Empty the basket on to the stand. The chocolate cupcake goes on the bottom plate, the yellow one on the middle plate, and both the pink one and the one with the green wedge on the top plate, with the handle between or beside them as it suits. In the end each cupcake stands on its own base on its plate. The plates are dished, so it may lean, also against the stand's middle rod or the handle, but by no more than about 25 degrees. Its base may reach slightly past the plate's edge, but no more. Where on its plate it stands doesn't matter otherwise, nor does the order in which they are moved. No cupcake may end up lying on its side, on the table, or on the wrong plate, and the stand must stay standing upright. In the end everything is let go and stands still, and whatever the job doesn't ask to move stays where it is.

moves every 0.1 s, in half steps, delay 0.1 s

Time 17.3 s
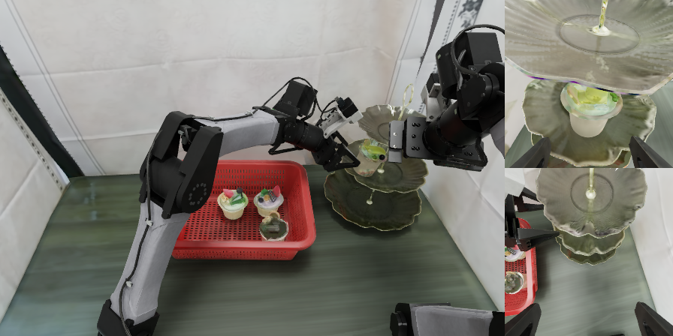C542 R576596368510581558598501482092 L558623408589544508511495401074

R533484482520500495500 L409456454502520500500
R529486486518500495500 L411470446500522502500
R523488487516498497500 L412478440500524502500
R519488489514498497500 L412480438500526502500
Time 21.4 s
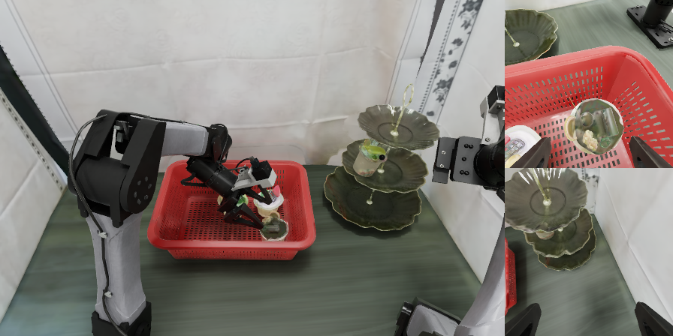C542 R590594357520571568596500471092 L508645379577559476470500405075

L500498498
hold
hold
hold
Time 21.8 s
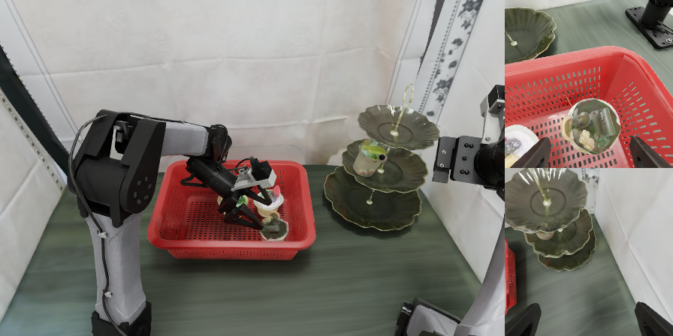C542 R590593357520571568596500471092 L508645379577559475470498405075

hold
L508506505504500496500
L513516509506498496500
L518528505506498496500
L522532505506500496500
L522530505506500496500
L521530509506500496500
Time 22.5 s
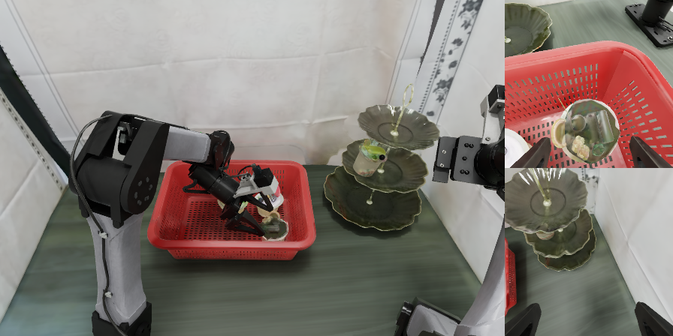C542 R590593357520571568596500471092 L510648377577559475470498405075

L519530509
L517530509
L515530509
L516532507
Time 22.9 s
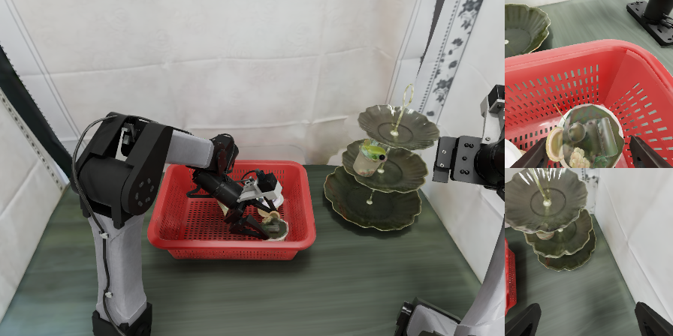C542 R590593357520571568596500471092 L512651376577558475470500405075

L514530507
L514532507498498500500
L511530509
L511532509
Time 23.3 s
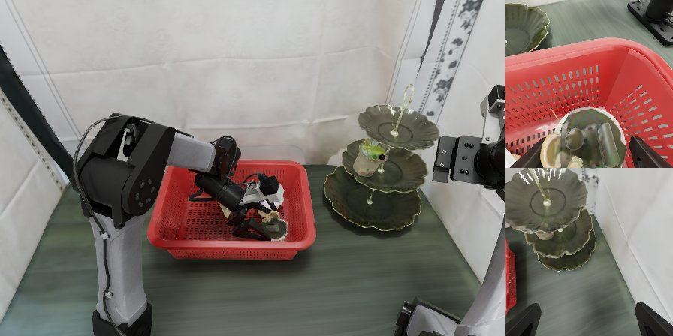C542 R590593357520571568596500471092 L513652376578558476470501405075

L510536505
L510538501
L508534503
L508530507
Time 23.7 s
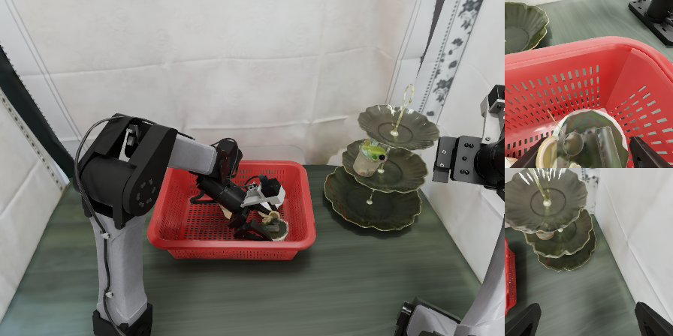C542 R590593357520571568596500471092 L513653375578558476470500405075

L505528508
L505528508
L505526508
L506528506
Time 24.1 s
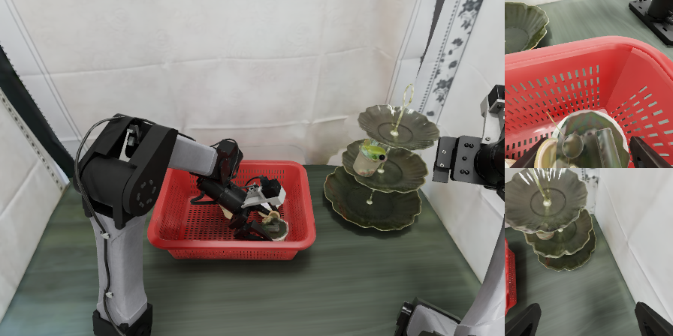C542 R590593357520571568596500471092 L514654376578558476470501404075

L504522506
L504512504
L502504502
hold
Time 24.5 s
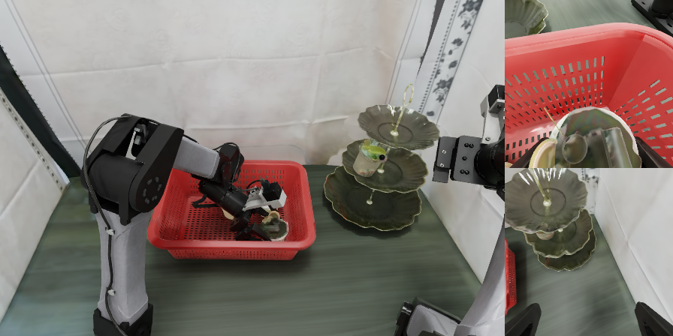C542 R590593357520571568596500471092 L514657376578558476471500404075

hold
hold
hold
L498500500498500502460
